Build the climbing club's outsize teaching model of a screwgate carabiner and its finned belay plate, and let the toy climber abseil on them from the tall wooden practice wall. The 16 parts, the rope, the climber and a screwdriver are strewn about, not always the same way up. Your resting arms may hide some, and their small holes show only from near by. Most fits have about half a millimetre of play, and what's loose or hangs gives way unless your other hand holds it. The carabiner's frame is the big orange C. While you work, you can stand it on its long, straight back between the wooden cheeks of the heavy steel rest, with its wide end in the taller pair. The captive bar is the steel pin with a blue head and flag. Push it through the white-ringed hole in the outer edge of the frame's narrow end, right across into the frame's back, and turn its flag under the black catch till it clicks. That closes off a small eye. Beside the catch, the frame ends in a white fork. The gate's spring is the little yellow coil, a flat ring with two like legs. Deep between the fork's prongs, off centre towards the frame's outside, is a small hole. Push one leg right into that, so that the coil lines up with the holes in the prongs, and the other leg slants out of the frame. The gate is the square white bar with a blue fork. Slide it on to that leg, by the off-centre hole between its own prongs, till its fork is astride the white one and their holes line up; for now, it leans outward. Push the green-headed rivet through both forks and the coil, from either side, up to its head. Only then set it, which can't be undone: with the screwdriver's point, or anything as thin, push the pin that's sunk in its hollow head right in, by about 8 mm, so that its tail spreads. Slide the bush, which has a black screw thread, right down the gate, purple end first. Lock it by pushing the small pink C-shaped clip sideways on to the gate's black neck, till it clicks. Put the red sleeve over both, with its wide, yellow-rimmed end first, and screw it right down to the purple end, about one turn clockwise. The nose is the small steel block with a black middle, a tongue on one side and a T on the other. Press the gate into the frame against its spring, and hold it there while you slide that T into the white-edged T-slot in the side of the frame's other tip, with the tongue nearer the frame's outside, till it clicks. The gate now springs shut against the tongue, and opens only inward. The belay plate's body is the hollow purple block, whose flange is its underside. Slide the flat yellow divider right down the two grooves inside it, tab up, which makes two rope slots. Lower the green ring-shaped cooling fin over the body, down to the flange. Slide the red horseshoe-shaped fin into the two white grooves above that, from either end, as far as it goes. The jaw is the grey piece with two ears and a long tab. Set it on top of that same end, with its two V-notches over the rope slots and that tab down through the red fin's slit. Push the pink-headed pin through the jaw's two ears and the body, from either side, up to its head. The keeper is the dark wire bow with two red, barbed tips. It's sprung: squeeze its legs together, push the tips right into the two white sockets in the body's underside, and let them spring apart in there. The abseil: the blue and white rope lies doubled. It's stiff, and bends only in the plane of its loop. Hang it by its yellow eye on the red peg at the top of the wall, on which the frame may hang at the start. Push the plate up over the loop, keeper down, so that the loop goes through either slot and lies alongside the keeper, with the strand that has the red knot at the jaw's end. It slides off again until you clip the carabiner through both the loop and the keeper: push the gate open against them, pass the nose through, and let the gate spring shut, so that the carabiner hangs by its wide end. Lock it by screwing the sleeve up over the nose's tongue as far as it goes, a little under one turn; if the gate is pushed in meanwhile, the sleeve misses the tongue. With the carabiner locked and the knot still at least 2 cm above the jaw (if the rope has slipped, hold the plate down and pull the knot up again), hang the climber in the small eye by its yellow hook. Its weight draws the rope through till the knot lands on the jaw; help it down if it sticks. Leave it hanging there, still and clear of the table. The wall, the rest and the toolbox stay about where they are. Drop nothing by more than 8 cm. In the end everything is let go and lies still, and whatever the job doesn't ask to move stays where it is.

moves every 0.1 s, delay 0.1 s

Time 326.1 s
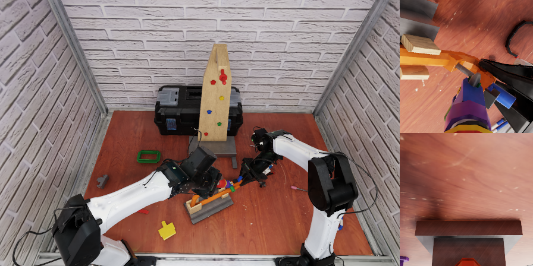C551 R541705353447580473545500411016 L518681343557577530541442571035

L500497498499501500495
L500498499500501500507
L500498500
hold
hold
